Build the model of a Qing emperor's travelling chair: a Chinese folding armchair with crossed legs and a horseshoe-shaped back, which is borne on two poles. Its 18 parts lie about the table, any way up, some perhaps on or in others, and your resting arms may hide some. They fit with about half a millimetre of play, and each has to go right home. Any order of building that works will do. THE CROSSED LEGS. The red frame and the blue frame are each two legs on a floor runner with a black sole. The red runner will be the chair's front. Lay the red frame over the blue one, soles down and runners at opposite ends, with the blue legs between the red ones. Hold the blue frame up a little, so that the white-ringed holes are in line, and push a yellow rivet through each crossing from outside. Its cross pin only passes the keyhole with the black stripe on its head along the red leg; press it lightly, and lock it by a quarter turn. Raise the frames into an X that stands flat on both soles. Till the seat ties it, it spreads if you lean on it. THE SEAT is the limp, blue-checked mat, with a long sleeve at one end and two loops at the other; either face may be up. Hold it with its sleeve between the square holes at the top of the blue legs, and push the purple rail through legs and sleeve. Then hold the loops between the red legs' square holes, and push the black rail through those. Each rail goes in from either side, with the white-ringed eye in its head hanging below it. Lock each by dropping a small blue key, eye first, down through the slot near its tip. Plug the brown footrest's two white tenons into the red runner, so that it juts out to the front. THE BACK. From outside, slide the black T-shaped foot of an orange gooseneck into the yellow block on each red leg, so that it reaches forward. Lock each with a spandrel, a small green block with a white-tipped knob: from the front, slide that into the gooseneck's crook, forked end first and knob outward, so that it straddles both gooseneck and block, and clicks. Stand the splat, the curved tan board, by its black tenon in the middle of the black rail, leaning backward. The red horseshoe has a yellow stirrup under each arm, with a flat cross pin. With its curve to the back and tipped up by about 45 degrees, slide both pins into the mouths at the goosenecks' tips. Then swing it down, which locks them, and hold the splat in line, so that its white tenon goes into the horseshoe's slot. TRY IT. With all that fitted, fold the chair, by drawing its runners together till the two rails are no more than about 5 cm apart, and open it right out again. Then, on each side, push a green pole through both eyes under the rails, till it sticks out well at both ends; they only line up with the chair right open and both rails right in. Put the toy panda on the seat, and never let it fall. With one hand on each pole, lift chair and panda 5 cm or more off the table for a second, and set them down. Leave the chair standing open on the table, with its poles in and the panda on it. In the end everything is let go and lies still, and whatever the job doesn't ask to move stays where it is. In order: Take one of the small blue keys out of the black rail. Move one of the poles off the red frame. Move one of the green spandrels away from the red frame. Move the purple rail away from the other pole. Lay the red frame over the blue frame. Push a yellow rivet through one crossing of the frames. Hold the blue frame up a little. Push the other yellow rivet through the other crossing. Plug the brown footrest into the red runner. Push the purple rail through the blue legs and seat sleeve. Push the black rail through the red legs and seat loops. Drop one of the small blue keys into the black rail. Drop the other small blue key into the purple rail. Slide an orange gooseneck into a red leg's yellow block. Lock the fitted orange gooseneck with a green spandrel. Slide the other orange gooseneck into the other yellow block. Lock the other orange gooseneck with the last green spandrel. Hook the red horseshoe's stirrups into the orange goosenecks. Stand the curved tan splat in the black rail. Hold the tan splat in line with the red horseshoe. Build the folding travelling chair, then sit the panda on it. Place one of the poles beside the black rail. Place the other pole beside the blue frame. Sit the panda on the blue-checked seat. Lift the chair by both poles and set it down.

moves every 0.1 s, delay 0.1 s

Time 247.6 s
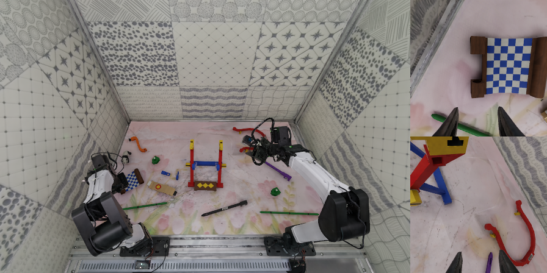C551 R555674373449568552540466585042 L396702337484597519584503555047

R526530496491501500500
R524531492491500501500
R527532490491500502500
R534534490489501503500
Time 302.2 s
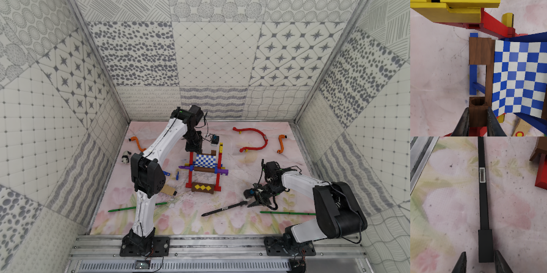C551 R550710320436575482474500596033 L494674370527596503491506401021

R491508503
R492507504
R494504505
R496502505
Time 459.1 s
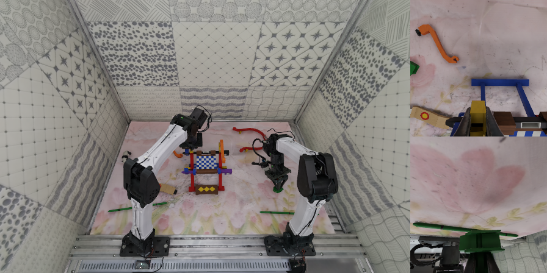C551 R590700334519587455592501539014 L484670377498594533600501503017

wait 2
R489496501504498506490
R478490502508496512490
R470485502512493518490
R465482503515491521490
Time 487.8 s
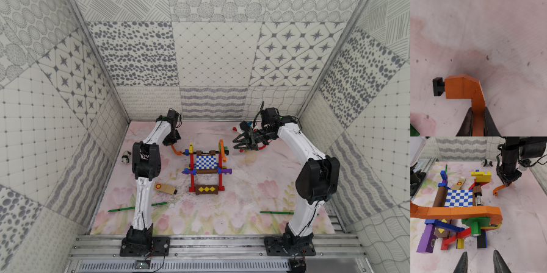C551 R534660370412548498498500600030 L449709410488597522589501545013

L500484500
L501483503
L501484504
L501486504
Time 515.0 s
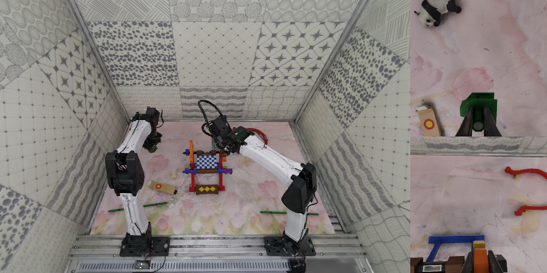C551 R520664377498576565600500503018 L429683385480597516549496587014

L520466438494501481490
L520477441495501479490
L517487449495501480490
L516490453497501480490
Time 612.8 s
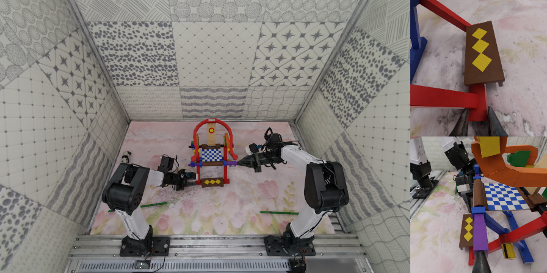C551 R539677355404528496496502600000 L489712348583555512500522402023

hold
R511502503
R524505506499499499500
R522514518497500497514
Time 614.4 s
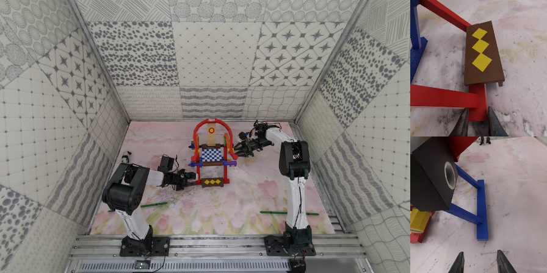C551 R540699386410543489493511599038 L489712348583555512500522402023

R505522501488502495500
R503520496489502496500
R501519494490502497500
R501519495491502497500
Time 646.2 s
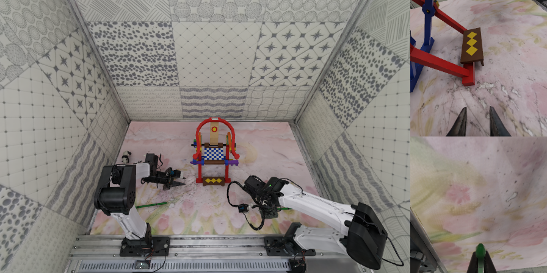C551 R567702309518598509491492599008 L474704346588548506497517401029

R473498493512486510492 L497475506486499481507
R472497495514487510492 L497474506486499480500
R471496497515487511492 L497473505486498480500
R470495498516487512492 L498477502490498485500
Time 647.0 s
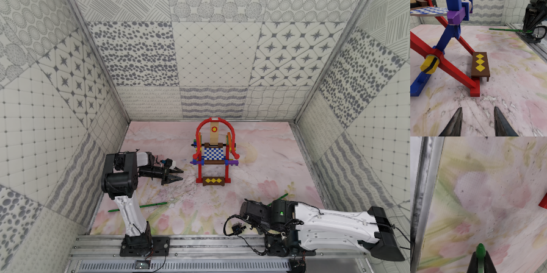C551 R551697302490594532462467586008 L472697350596527499500498400038

R463491500516488516492 L500492501499498496500
R462489500516487517492 L499493501499499497500
R461488499517486517492 L499495501
R460487498517486518492 L499497501
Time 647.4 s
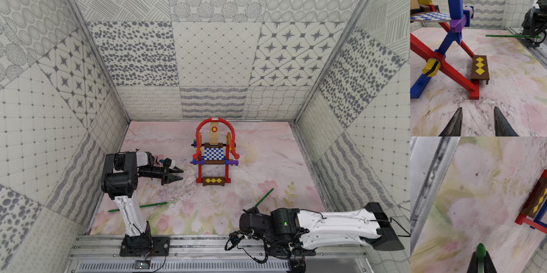C551 R541695299471587541453450573008 L472695350597524500501497400038

R458486497517486519492
R457484497517486520492
R456482497517486521492 L500502500
R455479496516486522492
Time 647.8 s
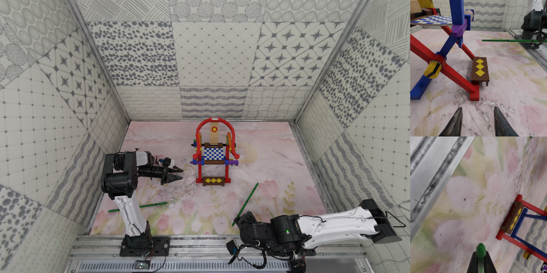C551 R531694296453576545449435557008 L472694350597523500501496400038

R454477495516486523492
R453475493515486524492
R453475492515487525492
R452474491515487526492
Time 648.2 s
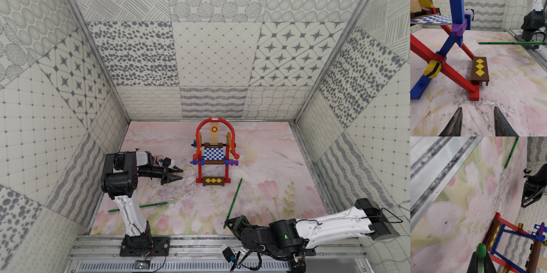C551 R521692294436562545452422540008 L472694350597523500501496400038

R452471491514487527492
R452467490514487529492
R452462488512486531492
R453460486511486532492
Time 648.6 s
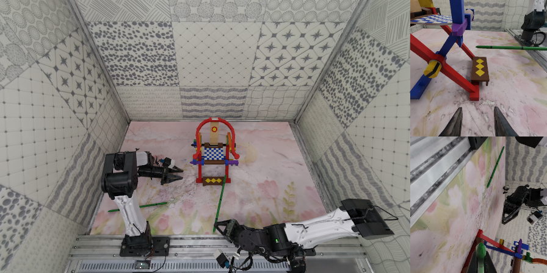C551 R509691292422547541459412522008 L472694350597523500501496400038

R456458487510486532492
R467459490507490529492
R473458492506492528492
R477459493505493526492
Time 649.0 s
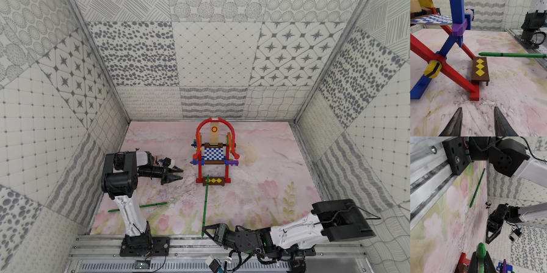C551 R498689288411530533472405510008 L472694350597523500501496400038

R480465494505494524492
R483467495504494521492
R487466496503496520492
R490466500502497518492
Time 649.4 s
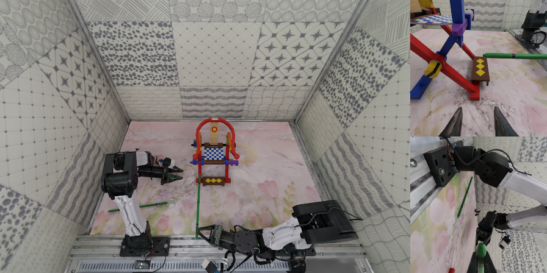C551 R492687286406519528482402504008 L472694350597523500501497400038

R491469504501498517492
R493473507501498515492
R493476507501498514492
R494476506501498513492
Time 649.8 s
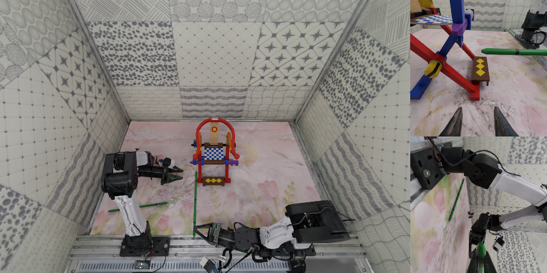C551 R490684287404512527488401502008 L472694350597523500501497400038

R495477503500498512492
R497478501500499511492
R498480500500499510492
R499482500500500509492
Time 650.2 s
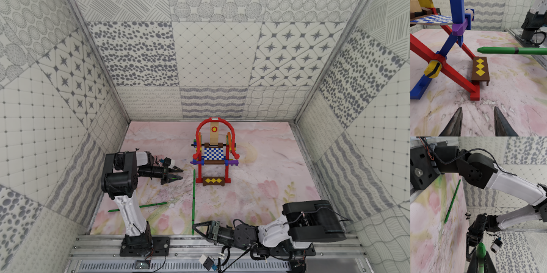C551 R489683288404509525491400502008 L472694350597523500501497400038

R499482501500500509492
R499482501500500509492
R499484501500500508492
R499486501500500507492
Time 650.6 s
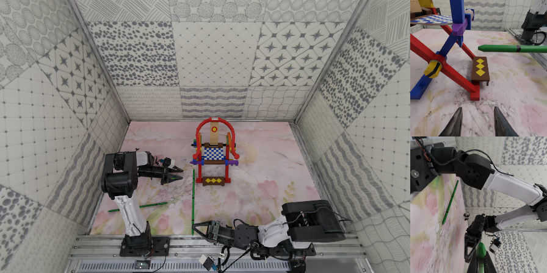C551 R489681288403507525494400502008 L472694350597523500501497400038

R500488501500500506492
R500492500500500504492
R500496500
hold
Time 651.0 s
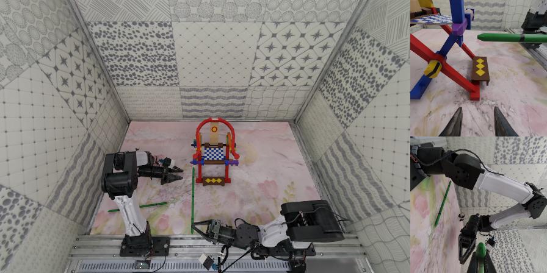C551 R488678289403501525500400502008 L472694350597524500501497400038

hold
R500502500
R500502500
R500502500
hold
R500502500
R500502500
hold
R500502500
hold
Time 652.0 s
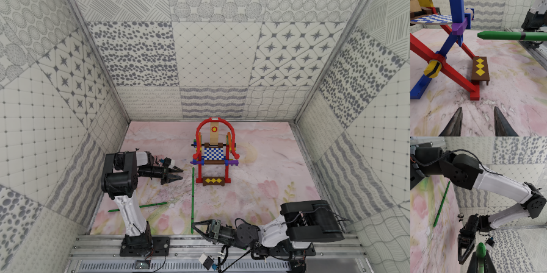C551 R488678289403500525500400502008 L472694350597524500501497400038

hold
hold
hold
hold
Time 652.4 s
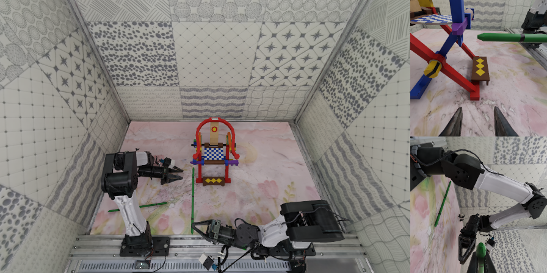C551 R488678289403501525499400502008 L472694350597524500501497400038

hold
R500500503
R500500506500501500492
R500500506
R500500506499501500492
R500500507
R500500506
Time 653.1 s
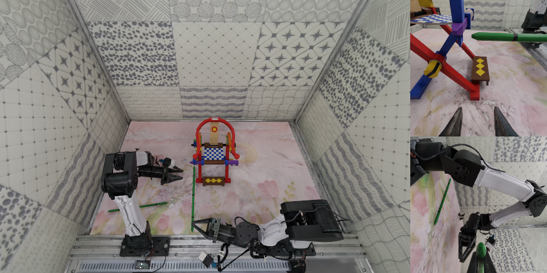C551 R489679291404501526499400502008 L472694350597524500501497400038

R500499504
R499499500
hold
hold
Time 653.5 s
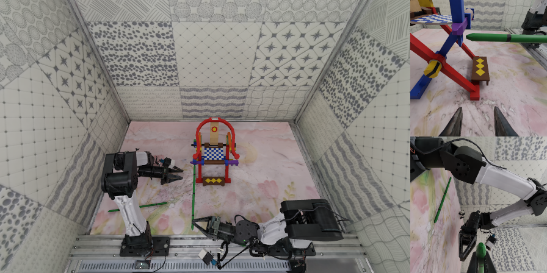C551 R489679292404502527499400502008 L472694350597524500501497400038

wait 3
R500499502
R500499503
R500499504
R500498504
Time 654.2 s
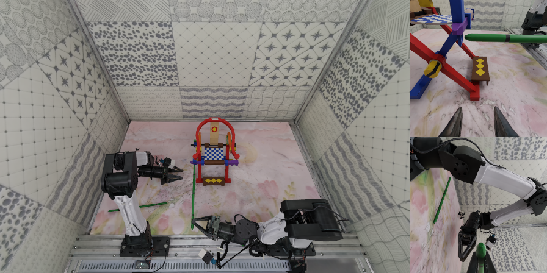C551 R488679293404502526499400502008 L472694350597524500501497400038

R500498504
R500497504
R500497505
R500496506
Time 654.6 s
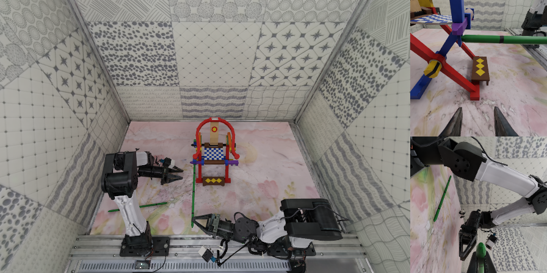C551 R488679294404502527498400502008 L472694350597524500501497400038

R500497507
R501498507
R501498504
R500498504
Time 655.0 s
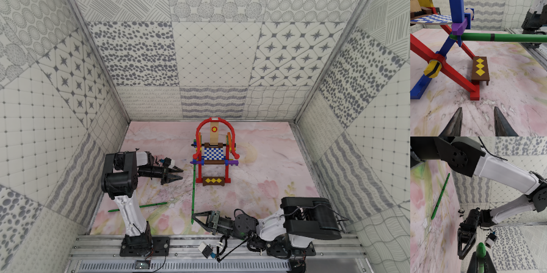C551 R488678297404502527499400502008 L472694350597524500501497400038

R500498505
R500498504
R500498501
hold
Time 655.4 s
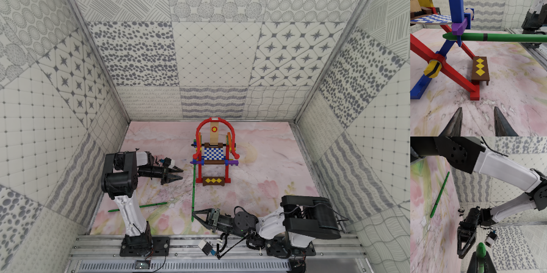C551 R488678299404502527499400503008 L472694350597524500501497400038

R500498499
R500498499
hold
hold
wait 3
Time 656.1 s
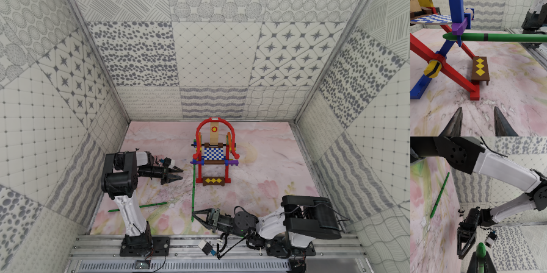C551 R488678299404502527499400503008 L472694350597524500501497400038

hold
R500500501
R499500502500499500492
R499500503500498500492
R498500504500497500492
R498500506
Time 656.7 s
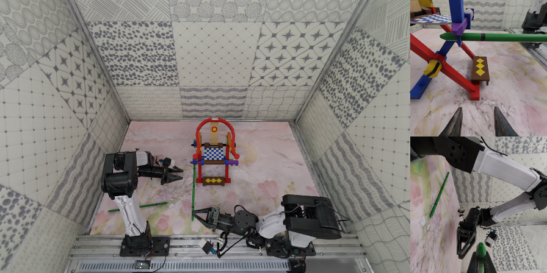C551 R488678300404502526499400503008 L472694350597524500501497400038

R498500508
R498501510
R498501510
R497502510
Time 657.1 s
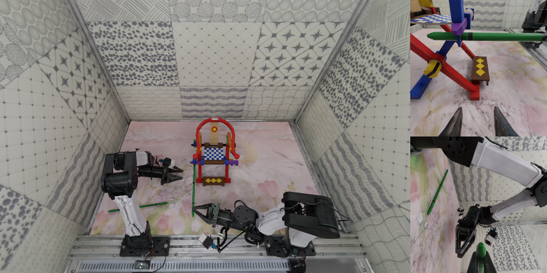C551 R489678304403502526499400504008 L472694350597524500501497400038

R497503511
R497503512
R497504512
R497504511
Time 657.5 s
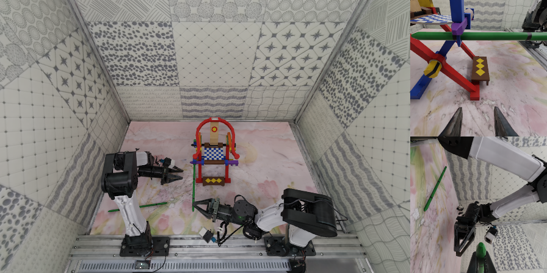C551 R489677309403501525500400504008 L472694350597524500501497400038

R497504512
R497504511
R497504510502499499492
R497504507
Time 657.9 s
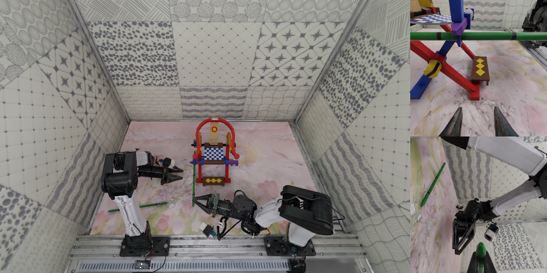C551 R489677313403501525500400505008 L472694350597524500501497400038

R498504507502500499492
R498504507
R498504509502502499492
R498504510502503499492
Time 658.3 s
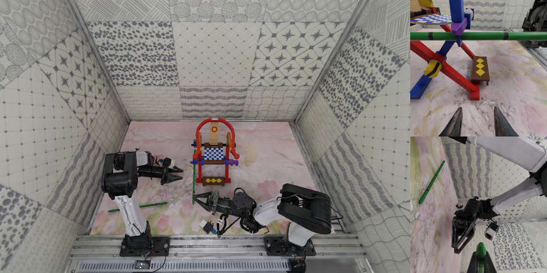C551 R489677315403501525500400505008 L472694350597524500501497400038

R499504507502502499492
R499504506
R499504505
R499504504
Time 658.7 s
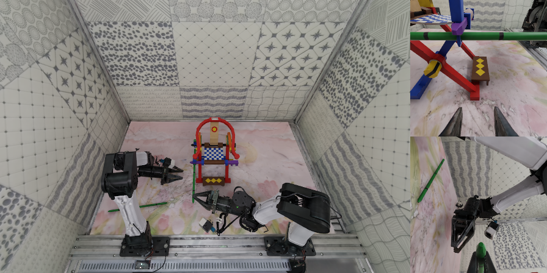C551 R488678317403501526500400505008 L472694350597524500501497400038

R499504504
R499504503
R500503503
R500502502
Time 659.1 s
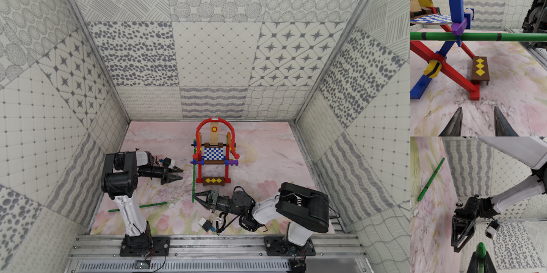C551 R488678317403502526499400504008 L472694350597524500501497400038

hold
hold
hold
hold
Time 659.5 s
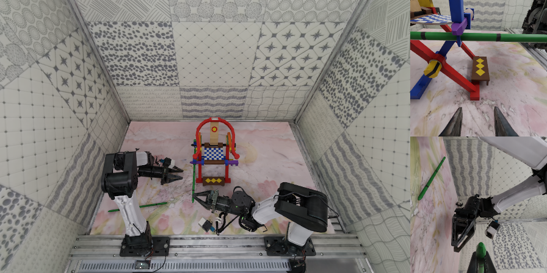C551 R488678317404502526499400503008 L472694350597524500501497400038

R500500501
R500500502
R500500503500499500492
R500501504
R500501505
R499501505
R499500507
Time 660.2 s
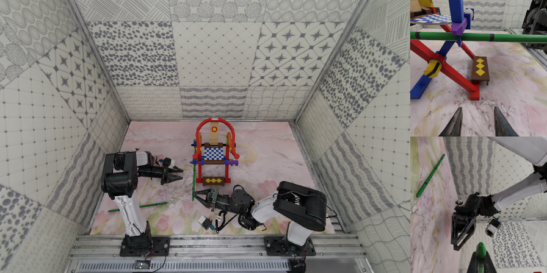C551 R488679319404502527499400503008 L472694350597524500501497400038

R499500507
R500501506
R500501506
R500501507
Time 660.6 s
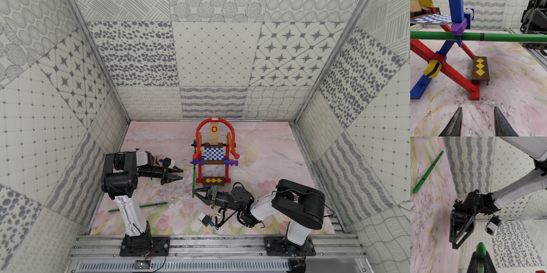C551 R488679322404501527499400503008 L472694350597524500501497400038

R500500507
R500500505500500500492
R500500502
hold
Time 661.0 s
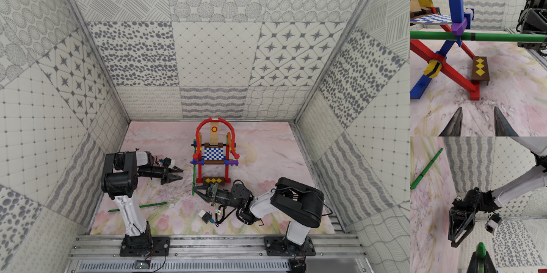C551 R488679325404501527499400503008 L472694350597524500501497400038

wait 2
R500500501500499499492
R500501503500498499492
R499501505
R499501505500497499492
R499501506
